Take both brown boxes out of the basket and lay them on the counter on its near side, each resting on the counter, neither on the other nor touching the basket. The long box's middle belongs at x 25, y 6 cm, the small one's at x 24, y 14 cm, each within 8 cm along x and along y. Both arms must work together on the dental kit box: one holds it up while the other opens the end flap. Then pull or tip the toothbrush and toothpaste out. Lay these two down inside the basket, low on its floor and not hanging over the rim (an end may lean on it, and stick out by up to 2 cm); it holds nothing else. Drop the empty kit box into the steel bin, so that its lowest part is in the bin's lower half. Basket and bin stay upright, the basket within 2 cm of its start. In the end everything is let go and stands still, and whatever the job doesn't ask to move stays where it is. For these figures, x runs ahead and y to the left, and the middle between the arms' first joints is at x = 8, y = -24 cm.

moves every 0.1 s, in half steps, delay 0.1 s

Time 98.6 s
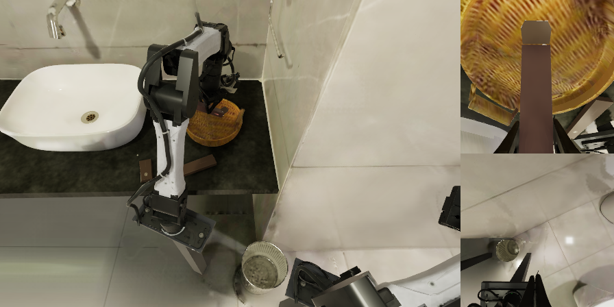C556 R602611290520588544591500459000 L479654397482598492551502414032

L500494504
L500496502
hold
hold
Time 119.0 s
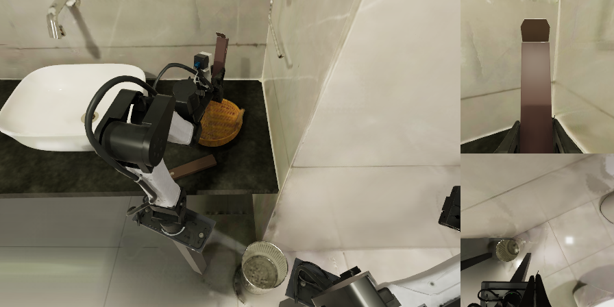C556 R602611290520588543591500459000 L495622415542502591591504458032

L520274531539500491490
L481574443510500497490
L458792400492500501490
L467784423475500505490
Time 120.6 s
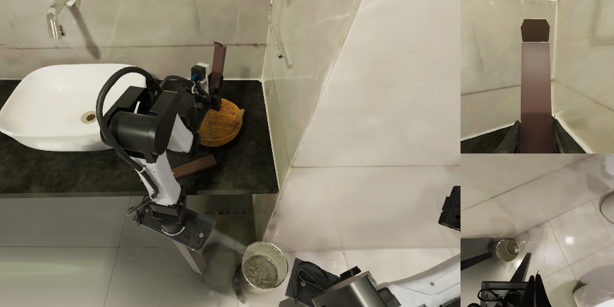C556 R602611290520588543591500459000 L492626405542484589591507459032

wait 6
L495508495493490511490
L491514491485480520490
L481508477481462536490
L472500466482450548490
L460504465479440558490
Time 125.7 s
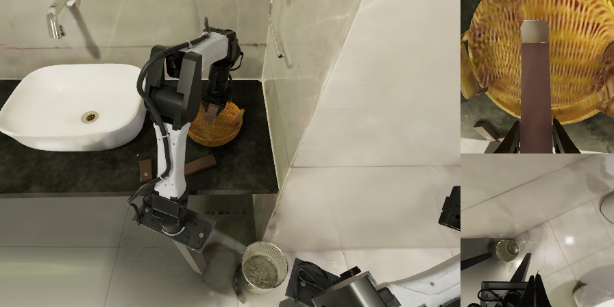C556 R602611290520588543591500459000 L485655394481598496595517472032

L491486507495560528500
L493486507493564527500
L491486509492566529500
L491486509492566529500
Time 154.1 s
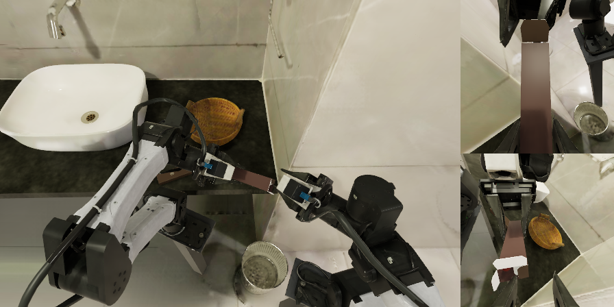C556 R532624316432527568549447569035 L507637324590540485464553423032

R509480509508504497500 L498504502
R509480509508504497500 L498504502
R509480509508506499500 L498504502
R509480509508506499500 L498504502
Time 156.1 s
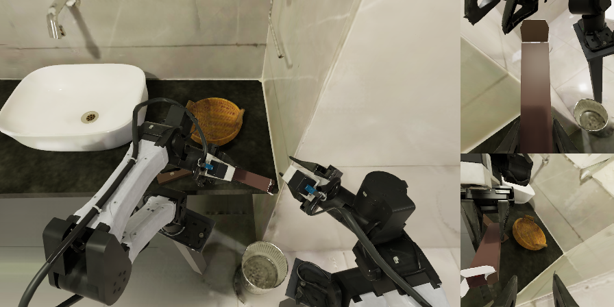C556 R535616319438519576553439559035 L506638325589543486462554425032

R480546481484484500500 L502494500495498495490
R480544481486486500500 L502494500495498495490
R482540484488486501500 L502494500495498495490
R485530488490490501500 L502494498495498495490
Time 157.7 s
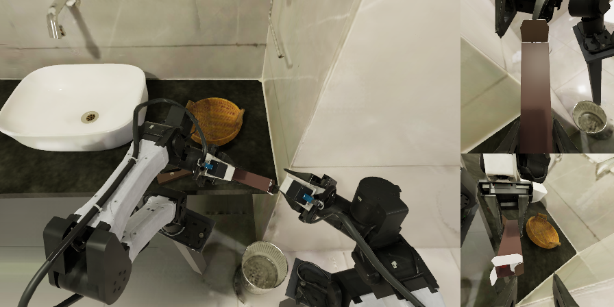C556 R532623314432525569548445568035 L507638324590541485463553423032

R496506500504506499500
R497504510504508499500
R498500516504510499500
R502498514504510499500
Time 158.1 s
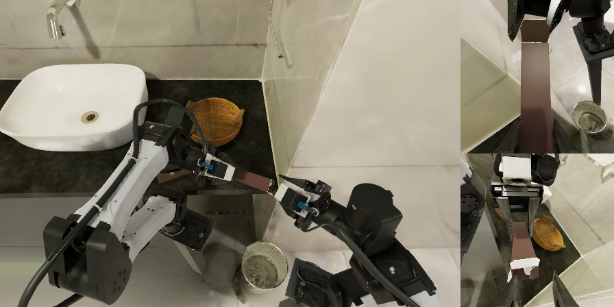C556 R530625313431525568547444568035 L507638324590541485463552423032

R506500515502510498500
R508496513504508500500
R508492513504506500500
R510490515502506500500
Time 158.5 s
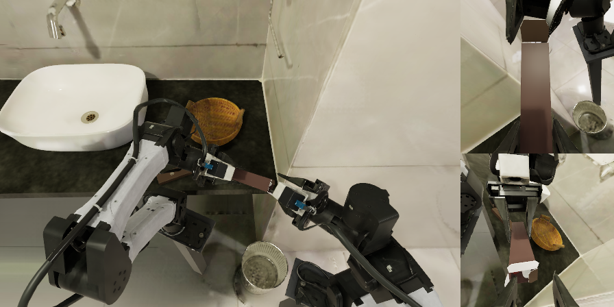C556 R530625313432525569548444568035 L507638324590541485463552423032

R510488515502506500500
R512484518504506500500
R514478516506506501500 L500494500
R514474518506504499500 L502494500
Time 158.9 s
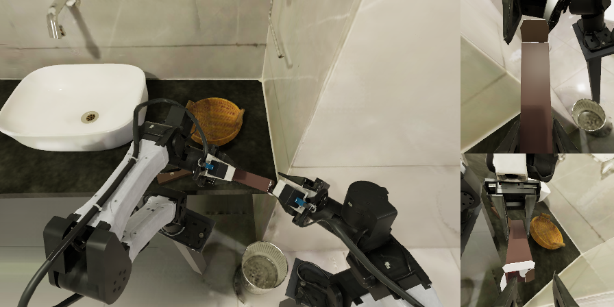C556 R531626315433527569549446568035 L506639325589543486463552423032

R514470518506504499500 L502492500
R510464515508502499500 L502494498
R510458513510502499500 L502492498
R509458511512502498500 L502494498
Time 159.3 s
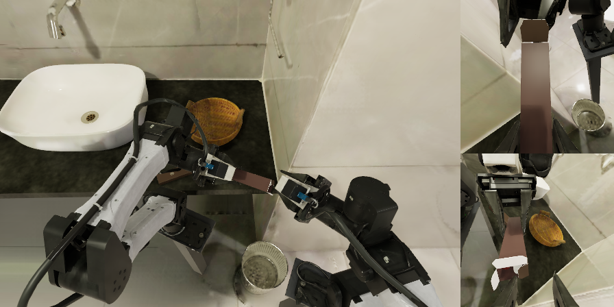C556 R532627316433528569550448569035 L506639325589543485463552423032

R509460511512502498500 L500494498
R509464509512504498500
R509464511512504498500
R509464511512504498500
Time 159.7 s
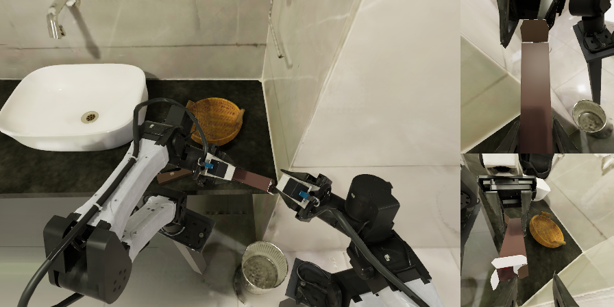C556 R532626316432528568549448570035 L506638325590542485463552423032

R509466511512504498500
R507470509512504498500
R507478507508504499500 L498506500
R505482507506504499500 L498510500
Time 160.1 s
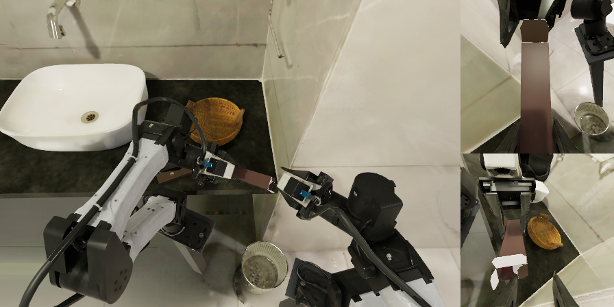C556 R532624317432526568548446569035 L507636325591539486465553423032

R505484507506504499500 L498510500
R505486507504506500500 L498512500
R505488505504506500500 L498512500
R505488505504506500500 L498512500
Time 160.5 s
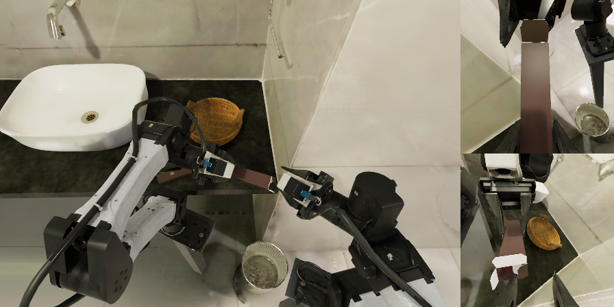C556 R532623317432526568548445569035 L507636325591539486465553423032

R505488505504506500500 L498512500
R505488505504506500500 L498512498
R505488505504504500500 L498512498
R505490505 L496512498
R505492505 L496514498
R503492504 L498514498
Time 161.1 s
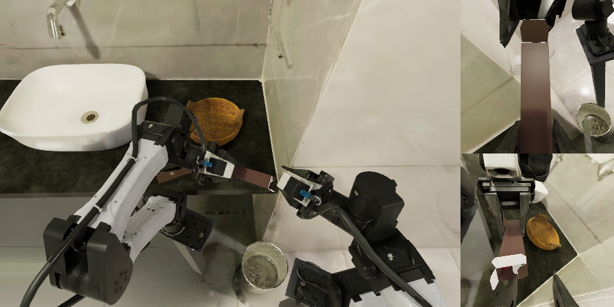C556 R532623317432526569548444568035 L507636325591538486465554423032

R504492502 L498514498
R504492502 L496514498
R504494502 L496514498
R504496502 L496516498501500506490
R504496502 L496516498501500506490
R504496502 L496516498499500506490
R504496502 L496516498499500506490
R504496502 L496516498499500506490
R504498502 L496516498499500508490
R504498502 L496516498499500508490
R504498502 L496516498499500508490
R504498502 L496516498501500508490
R504498502 L496516498501500508490
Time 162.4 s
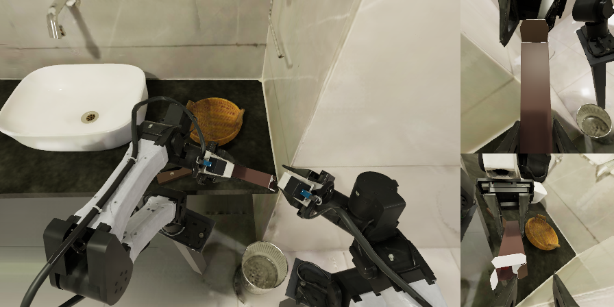C556 R532622317433525569548444567035 L507635325592538486466554423032

L496516498501500506490
L496518500501500506490
L496518498501500506490
R493518493494496499500 L496514500
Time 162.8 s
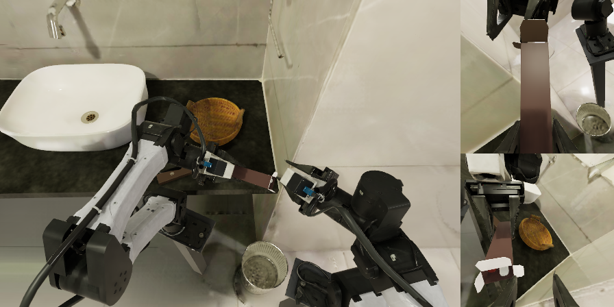C556 R535618319436521574552441562035 L507636325591540486465555424032

R480546483484488500500 L498506500
R480548483484486500500
R480546483486486500500
R484538486488488501500
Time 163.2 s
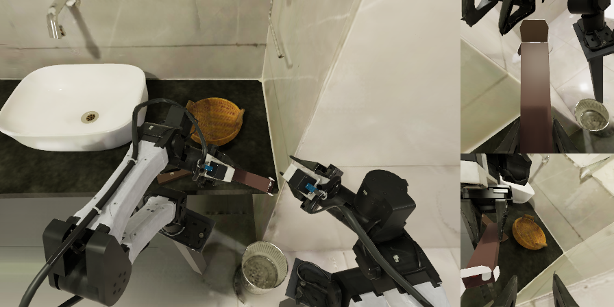C556 R535619319438522575553441561035 L506638325590542486463555425032

R485526488492490501500 L502496500
R491512493496494500500 L502496500
R495508495 L502496498
R498504498
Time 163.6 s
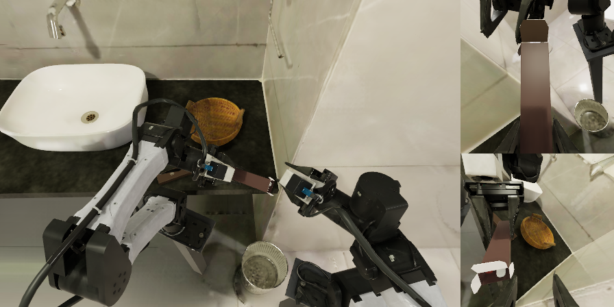C556 R533621318435524572550443565035 L506638324590541486463554424032

hold
hold
hold
hold
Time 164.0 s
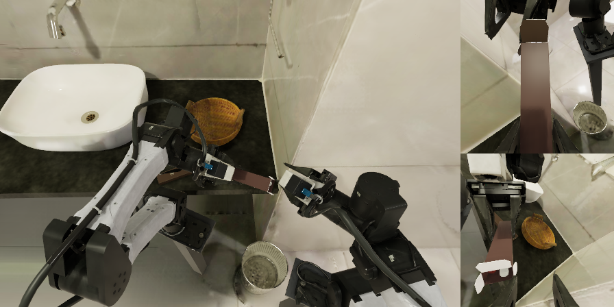C556 R533622318435524571550443565035 L507638324590541485464553423032

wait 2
R514494488
R528490473
R545474459504502500500 L489500523500492502490
R552458452508500503500 L478498546498482504490
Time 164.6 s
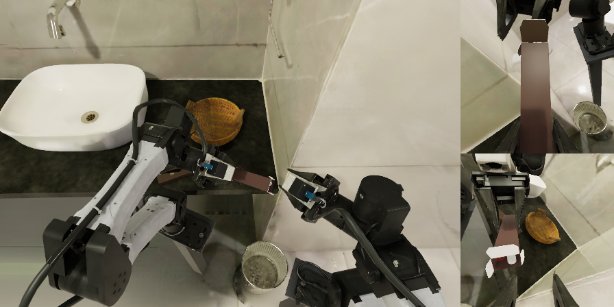C556 R538626314437531572552448568035 L506638325590541486465552422032

R564440468503514504500 L461494586497466506490
R571426483501524504500 L451484617505458507490
R580430502492538503500 L443482632507454509490
R591440517481548504500 L441488632503452510490
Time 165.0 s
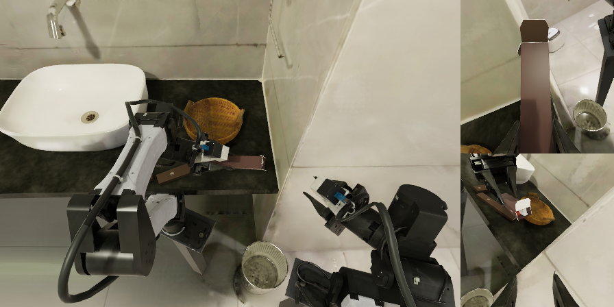C556 R552622310451537579567459561035 L499638340591542505485544411032

R602452521475556505500 L445494632495450511490
R613458516471564504500 L451500631481446508490
R620464505467570504500 L462508630468444500490
R626466495465574504500 L468514629460442495490
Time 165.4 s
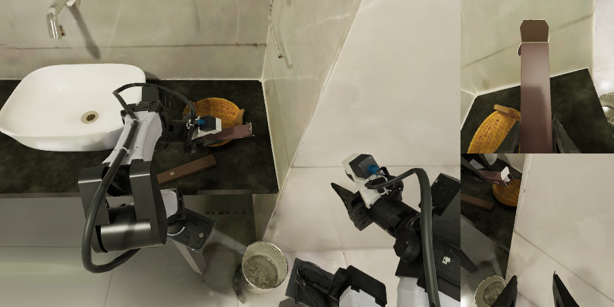C556 R565618311470549582585474547035 L493639359586544526502547412032

R627470482463576505500 L478524626451440488490
R627472469463578507500 L484530625449440486490
R623474455463578509500 L489538624446440481490
R618474442462578511500 L486542625448440481490
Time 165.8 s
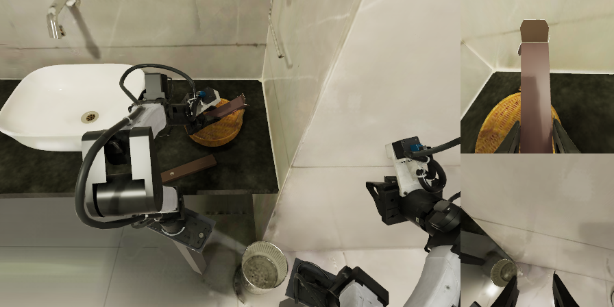C556 R583616305498570571599492510035 L491643383579544543532531410032

R613474431462578511500 L485540619454442484490
R608472425462576511500 L483532617461446487490
R589474432469564508500 L482532597473454493490
R573478445475552503500 L480534580480460496490
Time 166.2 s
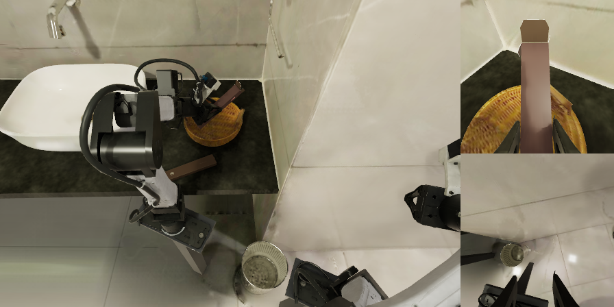C556 R597613295512585551596504472035 L490651398571549551554508416032

R547480463486532496500 L481540552490470499490
R529480477493520493500 L481544536496478501490
R518480488497510492500 L480548518496484501490
R515478492499508492500 L480558502494488503490
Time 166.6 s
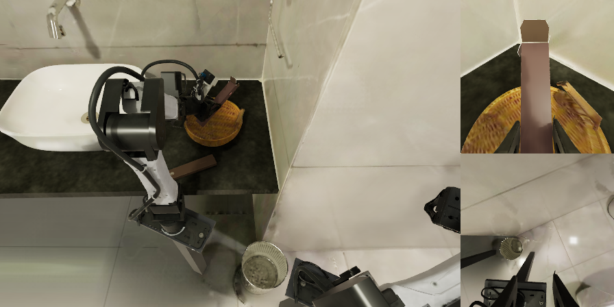C556 R600613291515588544592503462035 L489656404567548556562505422032

R513478494501506492500 L476542497496490503490
R513480494501506492500 L472524495497492506490
R509484495501504494500 L466512496499492506490
R506490497 L467504494501494504490
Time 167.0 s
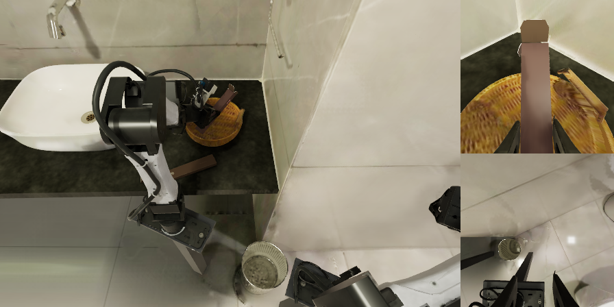C556 R601611291518588544591501459035 L487662402566550556565501424032

R504494499 L469502488503498504490
L473494489505500505490
L481488494509500507490
L488488501509500507490
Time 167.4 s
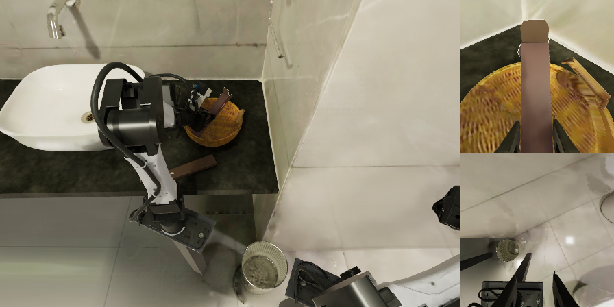C556 R602611291519588544591500459035 L484663399565551556566499425032

L492490503507500507490
L491492505507500505490
L491492505507500505490
L491492505507500505490
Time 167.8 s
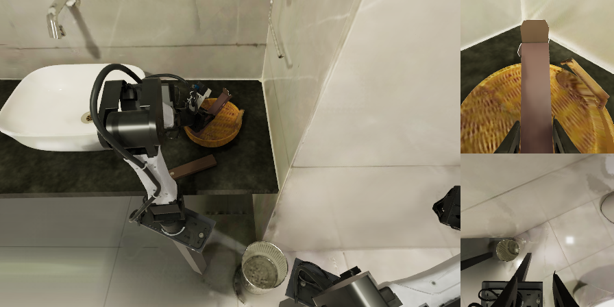C556 R602611291519588544591500459035 L484663399565551556565500424032

L491492505505500505490
L493494505503500504490
L496496503
L498498504
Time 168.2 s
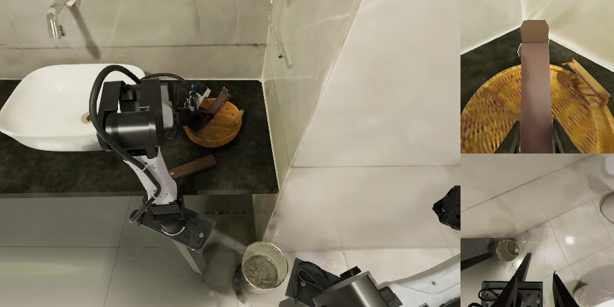C556 R602610291519588544591500459035 L483662399565551557565503424032

L497496506
L497498506
L497498506
L497496506
L497496506
L497496506
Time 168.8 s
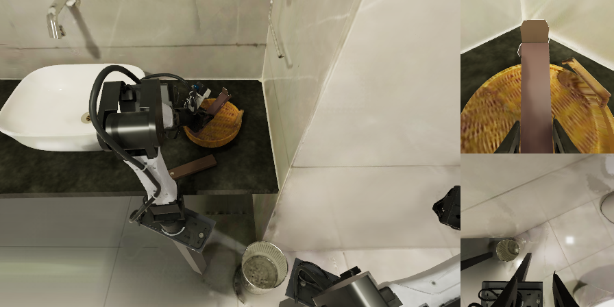C556 R602611291519588544591500459035 L483663399565551557565503424032

L497494506
L500496504
L502496502
L502498502
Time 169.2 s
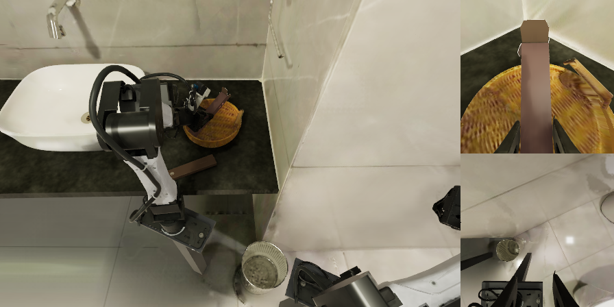C556 R602611291519588544591500459035 L482662399564551557565504424032

hold
L509488507498498504490
L519478512493498507490
L517470512479494524490
L515468508465490538490
L496478500464486548490
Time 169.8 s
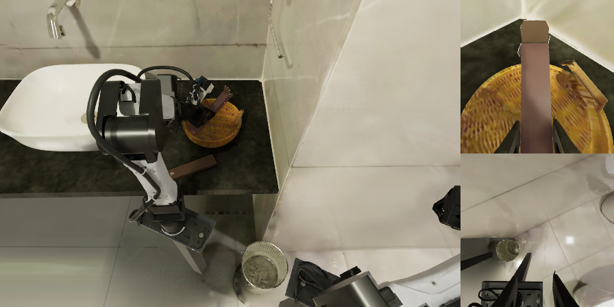C556 R602611291519588544591500459035 L485659398558566548566496425032

L476490495467486552490
L462512481465486552490
L457520474464488550490
L464524481464490546490
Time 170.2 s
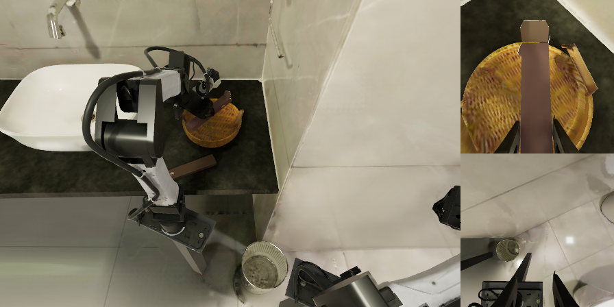C556 R602611291519588544591500459035 L482655394537587533571497429032

L471528486464492544490
L484522498467496538490
L491516505470496535490
L497512512470496531490
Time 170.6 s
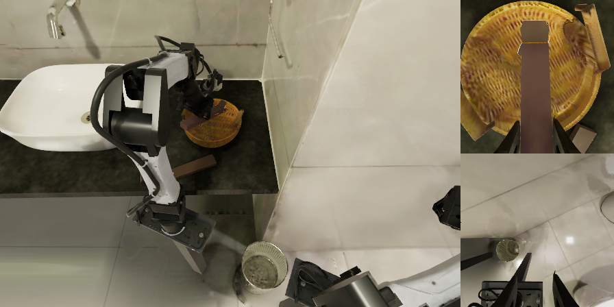C556 R602611291519588544591500459035 L479656391520597516571497430032

L499510512470496531490
L499512512477496525490
L501514510481496522490
L500516504488496515490
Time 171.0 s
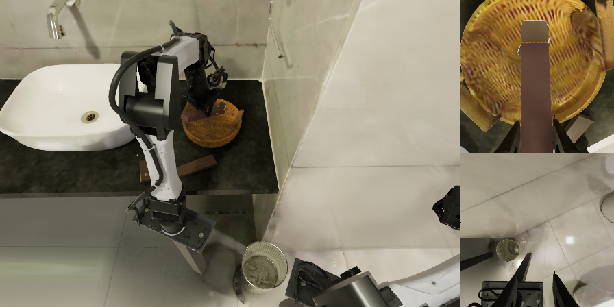C556 R602611291519588544591500459035 L479654393506600502571497430032

L500520502491496511490
L500520498493496507490
L500520498493496505490
L502522496493498505490
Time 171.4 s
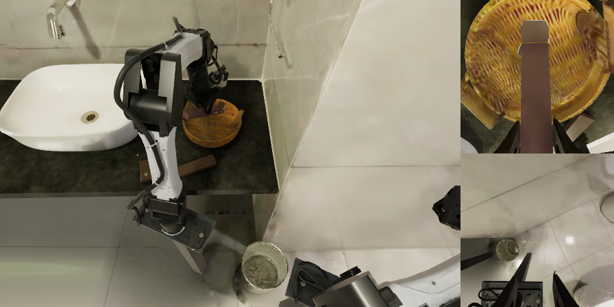C556 R602610291519588544591500459035 L479654394504600501572498431032

L503522494493498505490
L503518494494498503490
L500510496
L498506498
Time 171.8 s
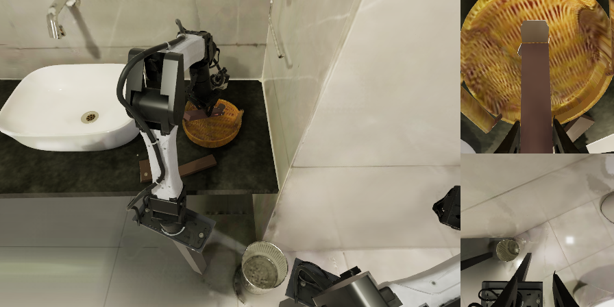C556 R602610291519588544591500459035 L479656394502600499573498431032

hold
hold
hold
L502498502501514510507
L503494504501526522500
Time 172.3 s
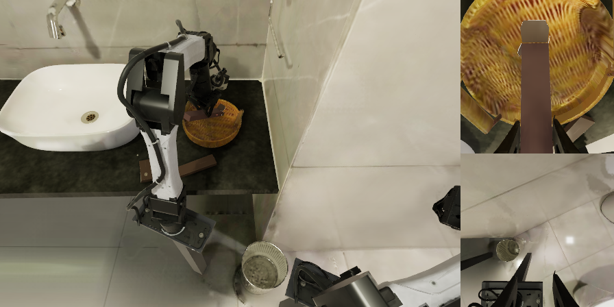C556 R602610291519588544591500459035 L479656394502600498573498431032

L509488511504540533500
L506482519507550539500
L501480522507554543500
L495478522506556545500
